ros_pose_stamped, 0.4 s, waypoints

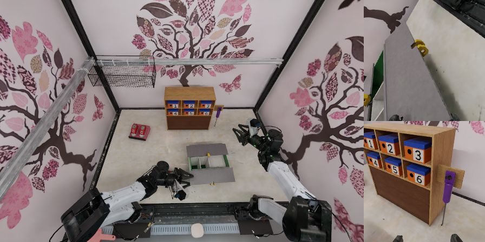R 357 -243 256, 82 56 -14, 56 -83 1, 43. L 130 22 116, 6 -93 -35, -56 26 -79, 45. Camera -112 77 890, 64 -2 -77, -2 -100 1
right_pose: {position: {x: 0.3565, y: -0.2429, z: 0.2559}, orientation: {x: -0.721, y: -0.226, z: -0.627, w: 0.189}}
right_gripper: {position: 0.0426}
left_pose: {position: {x: 0.1304, y: 0.0217, z: 0.1165}, orientation: {x: 0.256, y: -0.782, z: 0.550, w: 0.142}}
left_gripper: {position: 0.0446}

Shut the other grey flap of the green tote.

right_pose: {position: {x: 0.3571, y: -0.2432, z: 0.2553}, orientation: {x: -0.722, y: -0.229, z: -0.624, w: 0.191}}
right_gripper: {position: 0.0435}
left_pose: {position: {x: 0.1276, y: 0.0212, z: 0.1526}, orientation: {x: 0.438, y: -0.700, z: 0.488, w: 0.283}}
left_gripper: {position: 0.0304}
